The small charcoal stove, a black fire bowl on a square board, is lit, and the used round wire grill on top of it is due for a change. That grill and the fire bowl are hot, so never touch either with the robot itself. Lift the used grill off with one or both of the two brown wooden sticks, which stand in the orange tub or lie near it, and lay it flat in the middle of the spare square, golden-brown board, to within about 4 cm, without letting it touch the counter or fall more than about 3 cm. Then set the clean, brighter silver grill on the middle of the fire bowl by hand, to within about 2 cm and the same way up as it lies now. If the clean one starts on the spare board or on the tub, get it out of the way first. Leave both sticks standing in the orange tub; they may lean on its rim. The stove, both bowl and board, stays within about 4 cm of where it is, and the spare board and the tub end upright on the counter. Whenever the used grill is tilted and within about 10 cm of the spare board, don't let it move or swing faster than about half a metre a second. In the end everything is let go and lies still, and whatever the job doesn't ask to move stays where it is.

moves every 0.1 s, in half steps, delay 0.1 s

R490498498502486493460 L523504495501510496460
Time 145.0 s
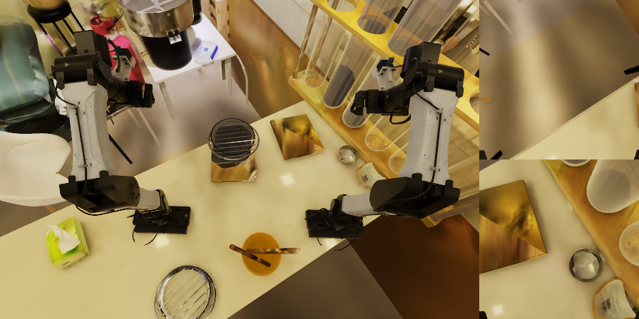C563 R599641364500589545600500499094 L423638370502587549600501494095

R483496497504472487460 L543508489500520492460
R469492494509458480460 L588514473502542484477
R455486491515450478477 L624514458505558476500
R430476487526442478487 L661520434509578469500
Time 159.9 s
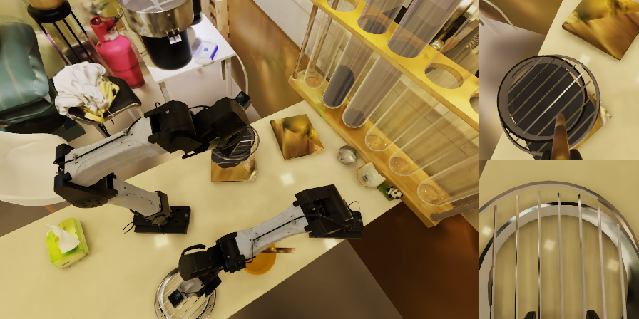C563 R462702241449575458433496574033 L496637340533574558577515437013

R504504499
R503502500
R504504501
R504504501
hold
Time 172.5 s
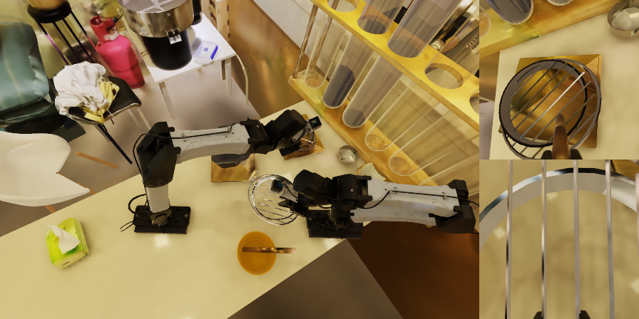C563 R535693307445582515526500596022 L550666357559563551539534414013

L508482503502500493490
L504488501
L501492501
hold
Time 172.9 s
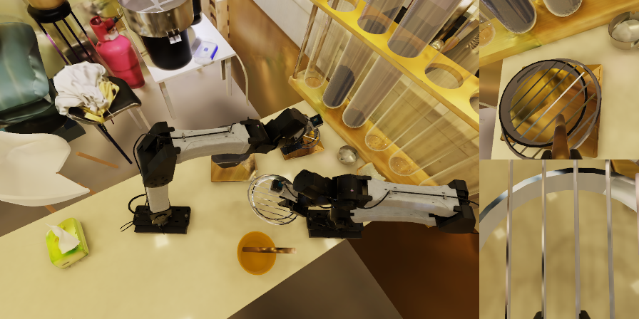C563 R535693307445582515526501596022 L551664357560561552540533415013

hold
hold
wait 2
L503514500496502501490
L508528500490504501490
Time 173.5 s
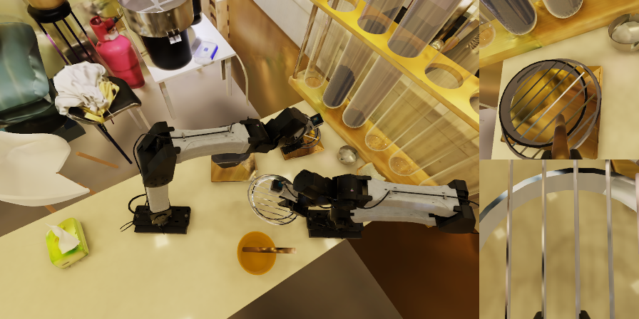C563 R535693306445582515526501596022 L551664357561560551540533414013

L504546501484504507490
L499560501479504512490
L491554503474504519490
L487542501471504522490
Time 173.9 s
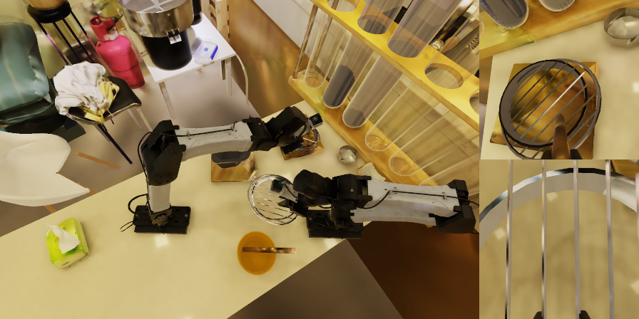C563 R535693306445582515526501596022 L552670359560566546538527412013

L489526503471504522490
L486530503471504522490
L486544503471502525490
L487554504471502528490
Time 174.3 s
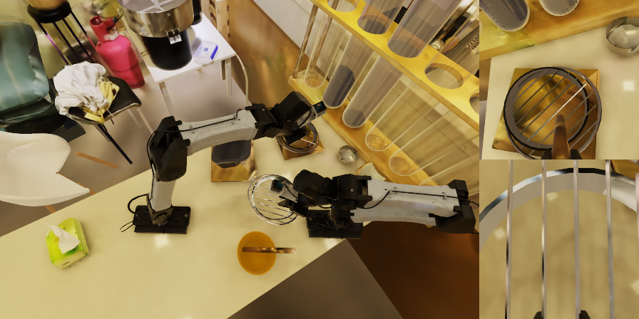C563 R535693307445582515526501596022 L555663364560568542538522410013

L490552504477502522490
L490544501486500517490
L485544493487500515490
L488544487490502515490
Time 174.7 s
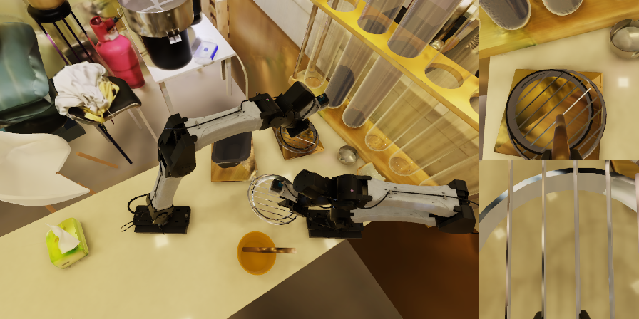C563 R535693307445582515526501596022 L556662368559570540539519410013

L483536483490502513490
L476532478490502513490
L472522474491502511490
L468510470493502510490
L461492463493504507490
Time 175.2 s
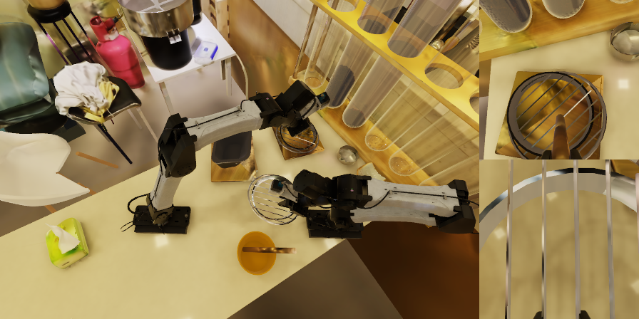C563 R535693306445582515526501596022 L556662368559570540539519410013

L455472460496504504490
L454466458496504501490
L456472457497504503490
L464498463493504507490
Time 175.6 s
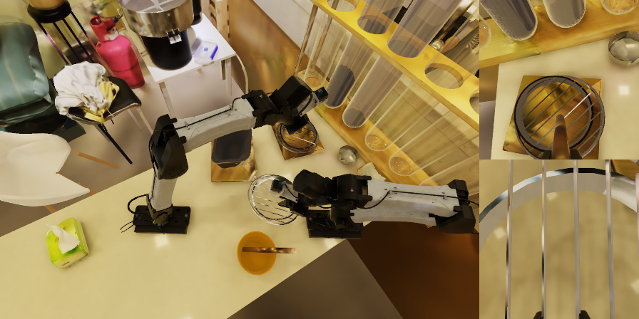C563 R535693306445582515526501596022 L553652366563565542540519410013

L474522470491504511490
L478538474491504514490
L479542473490504515490
L481542474490504515490
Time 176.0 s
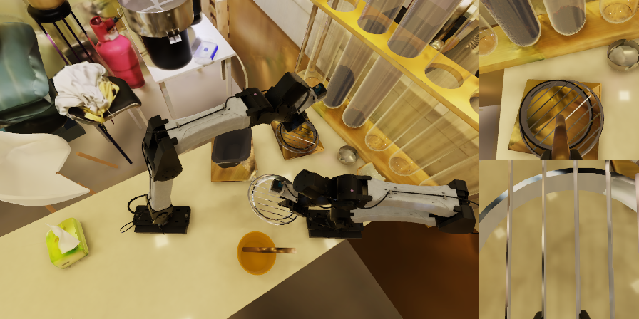C563 R535693306445582515526501596022 L552650365564564543540520411013

L481538474491504514490
L482532476491502511490
L486520480494502508490
L492502489
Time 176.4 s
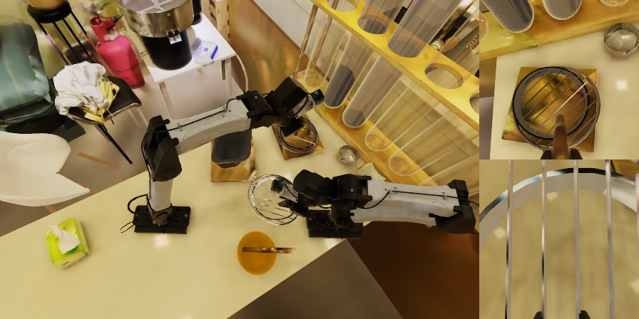C563 R535693306445582515526501596022 L549655363560569539538519409013

L497492497
L499492501
L501496501
hold
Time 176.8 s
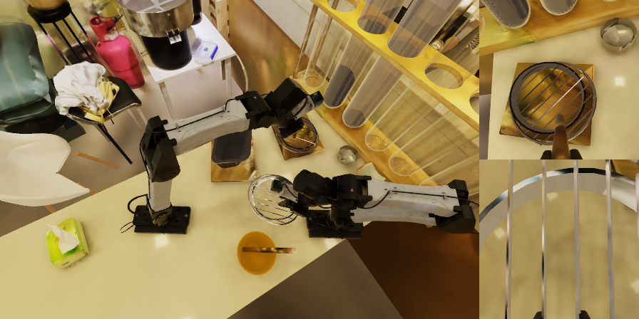C563 R535693306445582515526501596022 L549654362560569539538518409013

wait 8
L501484501
L501468501
L485442484500500503490
L468430467498500510490
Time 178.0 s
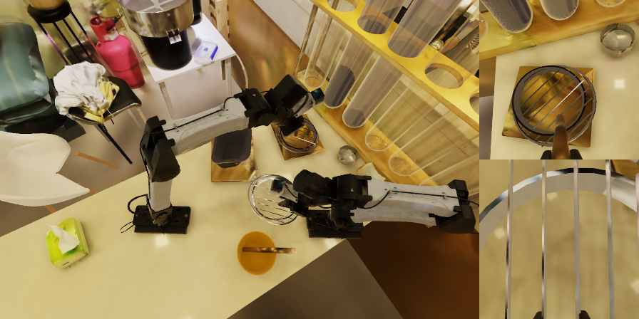C563 R535693306445582515526501596022 L549648362562567540538518409013

L432440432498502521490
L403446405497506528490
L375460387499508534490
L362460383502510534490
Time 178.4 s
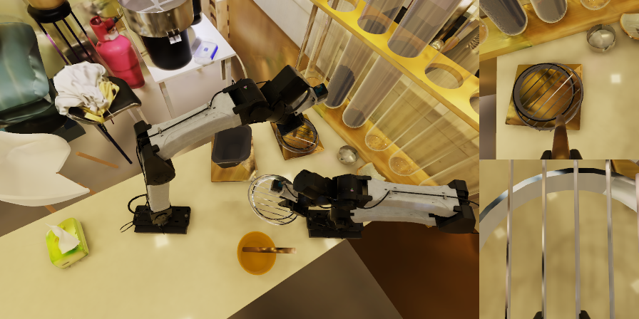C563 R535693306445582515526501596022 L540636348559572536532520407013

L361472387505514534490
L363490393506518535490
L367512400506524538490
L372526401508528540490
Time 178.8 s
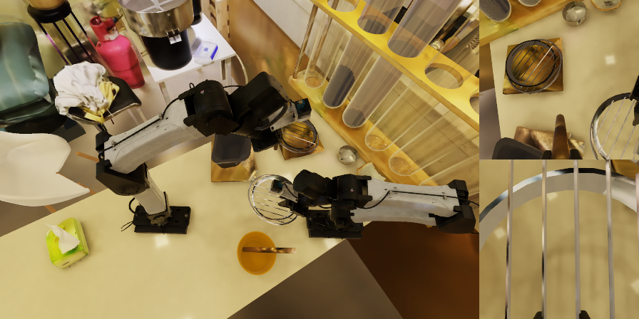C563 R535693306445582515526501596022 L521626328558576531520524405013

L377530396505538537490
L380528388505546531490
L395528376501556524490
L411528364495566515490
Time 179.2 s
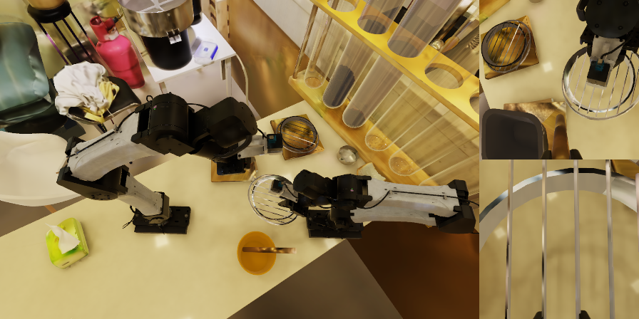C563 R535693306445582515526501596022 L503625309556580520494528404013

L443532352494578506490
L470536342493586498490
L503542336496588493490
L533540332499588484490
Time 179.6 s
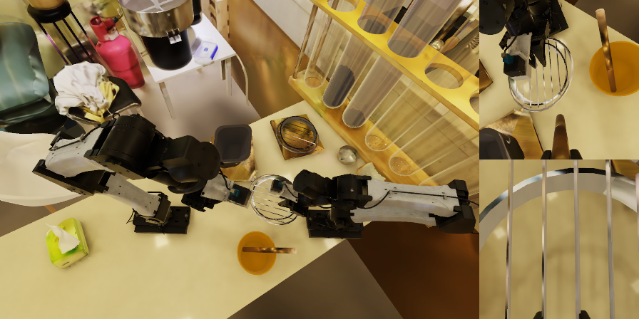C563 R535693306445582515526501596022 L494629284559580491454525415013

R500484503 L547538344502578479490
R498466507500504500490 L551534357503568475490
R494424511 L544524390502550476490
R487380515501500504490 L540518417502536479490
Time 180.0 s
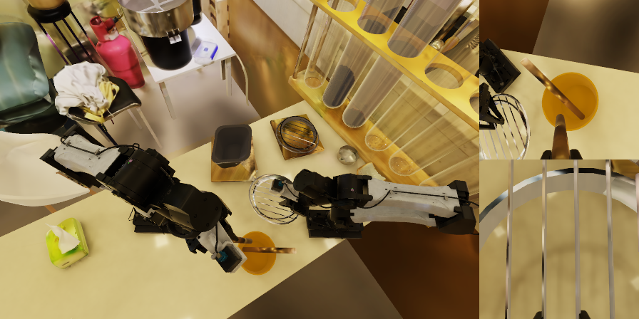C563 R536691307447583515528501596022 L498635262558575470428530437013

R467358529501500504490 L531510451500520486490
R457362539501502501490 L523508472500512492490
R441394560500508494490 L517512483501506496490
R428418575500514494490 L513516488
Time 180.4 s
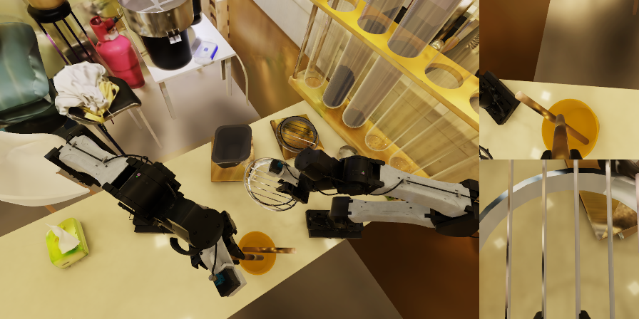C563 R528668315445581518532501595022 L500634258561571465426535442013

R418444596499520496490 L510520490
R410460609500524500490 L510520493503504503490
R407472620501524504490 L509518494
R400482627504524507490 L506512494
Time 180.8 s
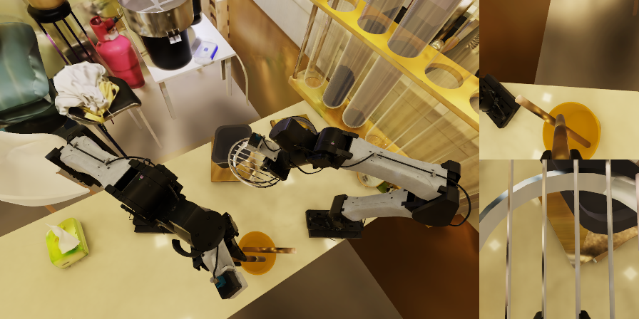C563 R515664331453585523545501589022 L501636257560571465425535443013

R401494628507524510490 L501506496
R406502624507522510490
R425500598508518511490
R442494578508514511490
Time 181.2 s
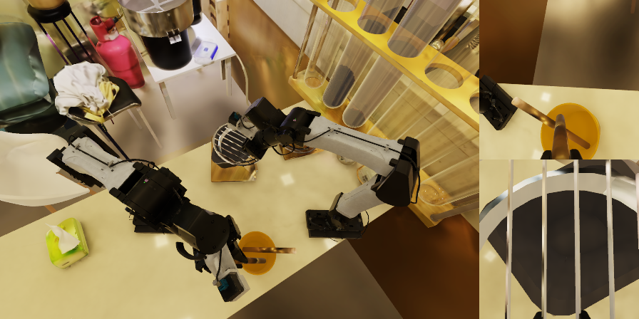C563 R502669349457586527554501584022 L502636256560572464425535444013

R464484546508508511490
R475476529507506510490
R480474519507504510490
R483476517507504507490
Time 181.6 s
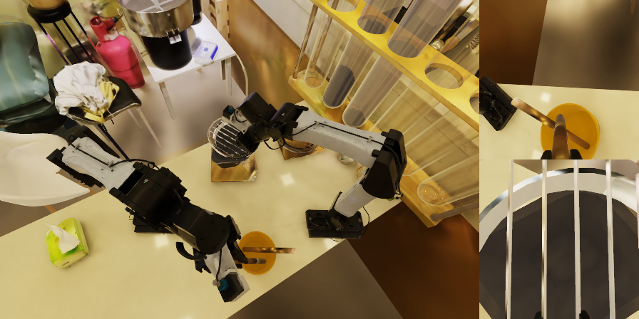C563 R499669353456585529556501583022 L502636256560572464425535444013

R484478515506504506490
R484480515506504506490
R487484512506504506490
R493492507
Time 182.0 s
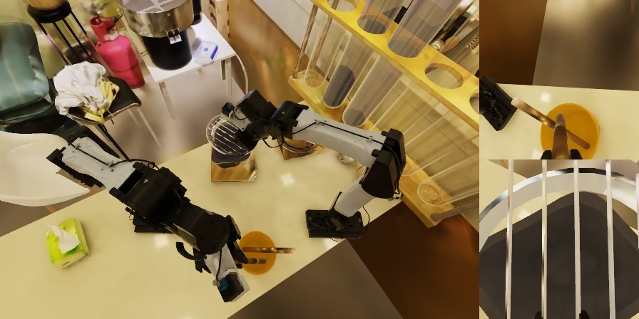C563 R498667355454583531557501582022 L502636256560572464425535444013

R497498503
hold
hold
hold
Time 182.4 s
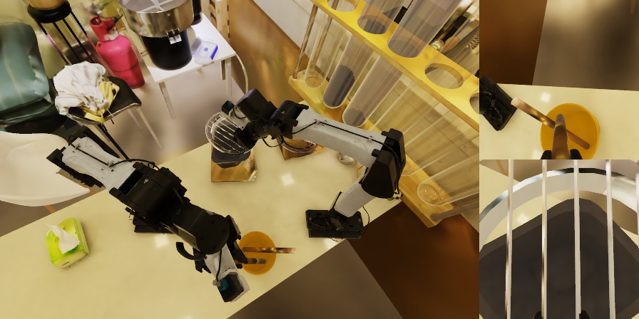C563 R498667355454583532558500582022 L502636256560572464425535444013

R499512499 L487502501
R500524500 L476504501499500499490
R501542499 L476520501
R507562496 L483532503
R509562494 L497554503
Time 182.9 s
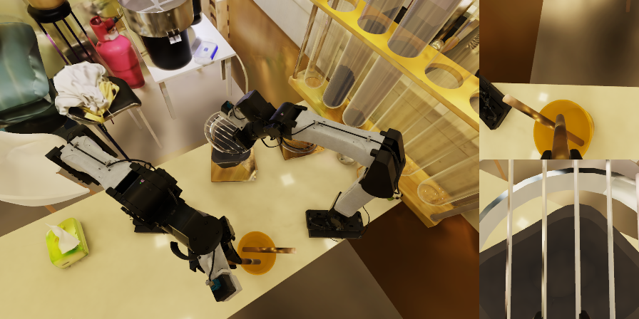C563 R497670356453582533558500581022 L497640256558572463423534446013

R507550496 L507568499
R501530499 L511544497497496494490
R503528497 L514540495496496493490
R504532496 L516540493495496489490
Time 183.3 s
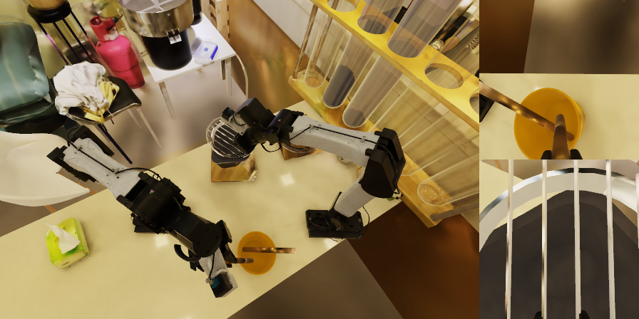C563 R497674356453582533558500581022 L496652257556574464422533446013

R507534493 L513534496496496490490
R509530492496498496490 L514536497496496493490
R507522493 L521530496495496489490
R507520493 L524540499496496490490
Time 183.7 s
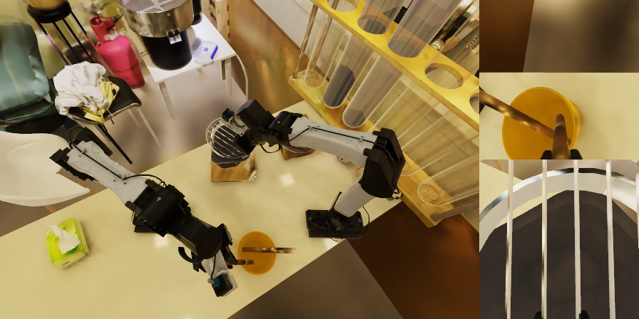C563 R497676356453582533558500581022 L496661256557574463422533446013

R509520492 L527542499497496491490
R509520492496498496514 L533534499497496491490
R507518493496498496511 L538534499496496490490
R512504489497498497510 L535536499499498493490
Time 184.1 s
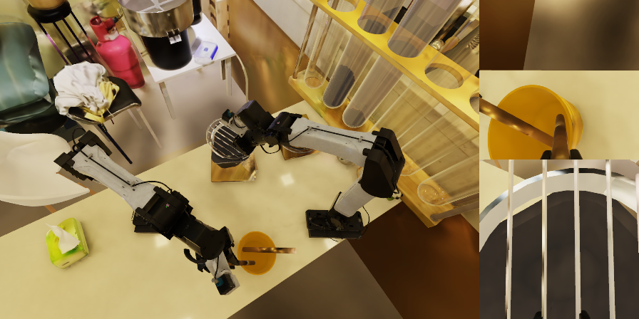C563 R497677356453582533558500581033 L498670257558573464424534445013

R520494483 L530534496497500494490
R533478477 L523516495497500494490
R542462471 L517502495497500494490
R557446459 L514494495497500494490
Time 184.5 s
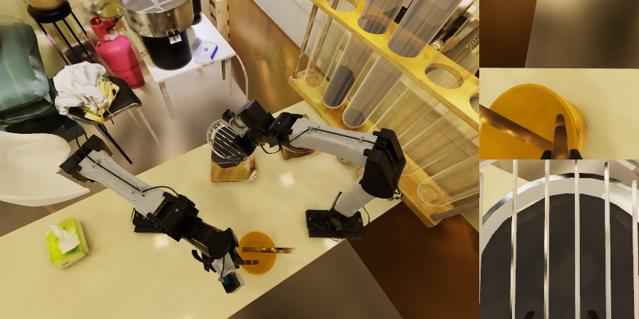C563 R498675355452581534558500581033 L501675257559572464424534444013

R567440452 L511496497
R562456457496500493500 L510498499
R567464452493500490500 L507500499500500500526
R575472448490500487500 L506502500500500500526
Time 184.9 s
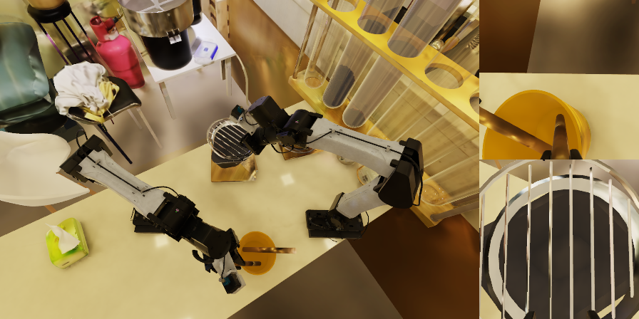C563 R505665350451580535558500581033 L502675256560571464425535444018

R566478453490498487500 L503500500500500500521
R570470449492498489500 L494486503
R576468446490500487500 L487474504
R573468449490500487500 L483468505
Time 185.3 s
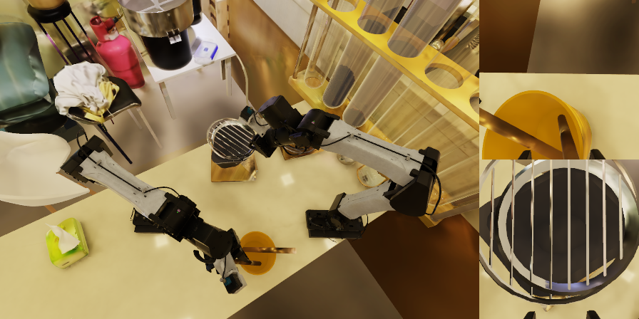C563 R513661345453582533558500582033 L502675257560572464425535444038

R564466454492500489500 L472444508
R554470461493500490500 L462424509
R543482470494498491500 L467436509
R532490475493498493500 L466442511
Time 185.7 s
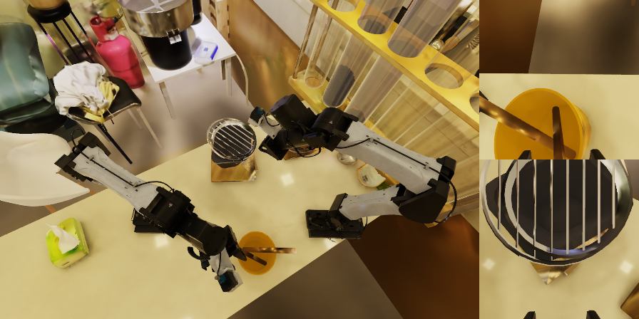C563 R519657340455584531558500582033 L499665257561569462425536445038

R523492481494498494500 L469456514503496506500
R517492486 L469456514504496507500
R516490488 L473454512
R514490489 L474460514
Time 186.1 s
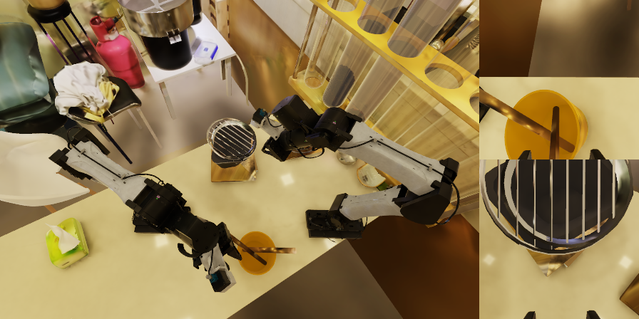C563 R521657339457585530558500582033 L496659257560570461424535445038

R513492490 L479474512
R510496493 L481478512
R507498496 L483478511
L484474510
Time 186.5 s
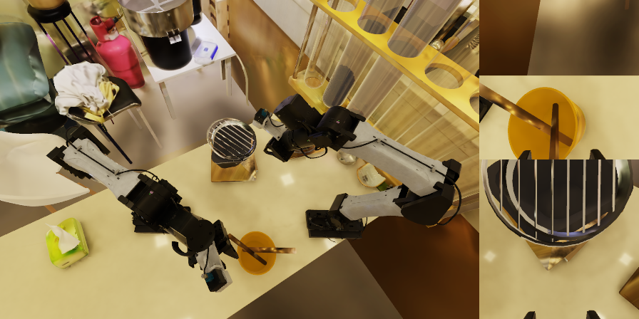C563 R522656338458586529558501582033 L494656258559571462424534445038

L484470510
L484470510
L486472511
L487478510
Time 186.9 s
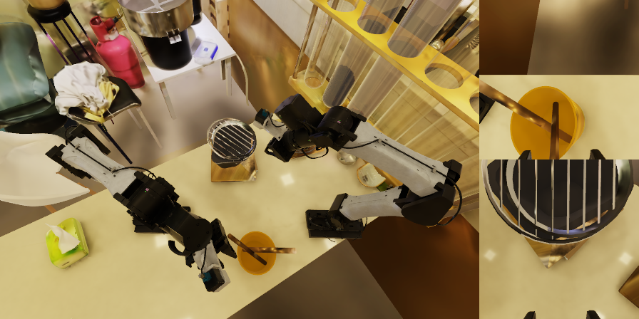C563 R523656338458586529557501582033 L493653258559571462423534445038

L489484508
L491486508
L493486507
L493484507
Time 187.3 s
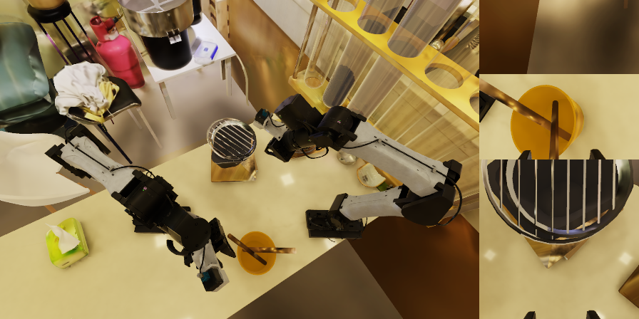C563 R523656338458586529557501582033 L493653258559572462423534446038

L493484507
L494486506
L497492506
L499500504
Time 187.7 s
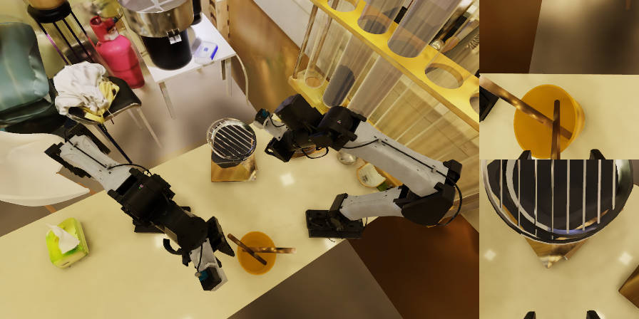C563 R523656338458586529557501582033 L492651259560571463425535444038

hold
hold
hold
hold
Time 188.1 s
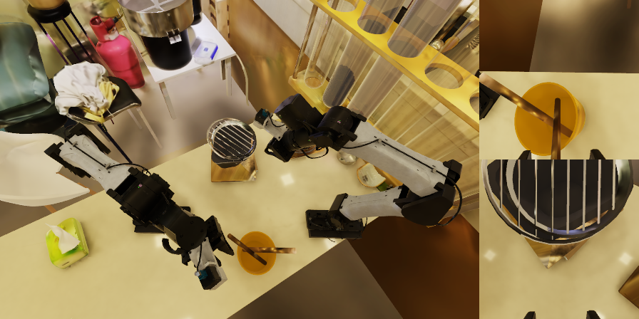C563 R523656338458586529557501582033 L492651259560571463425535444038

hold
hold
hold
hold
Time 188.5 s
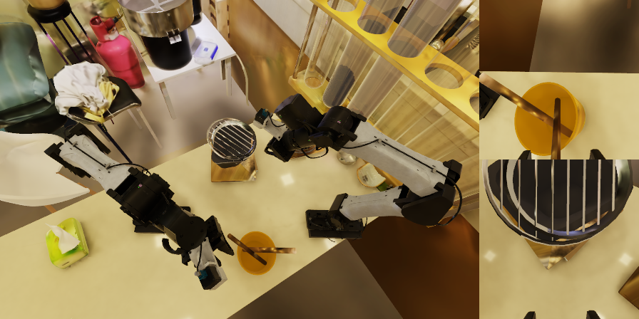C563 R522655338457586529557501582033 L492651259560571463425535444038

hold
hold
hold
hold
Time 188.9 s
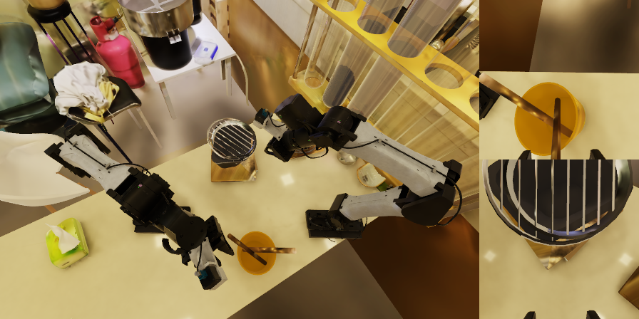C563 R522655338457586529557501582033 L492651259560571463425535444038

hold
hold
hold
hold
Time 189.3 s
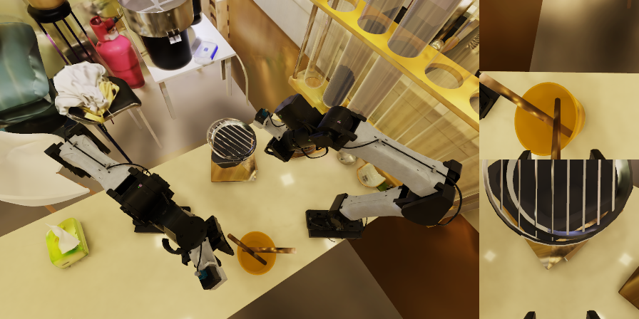C563 R522655338457586529557501582033 L492651259560571463425535444038

done
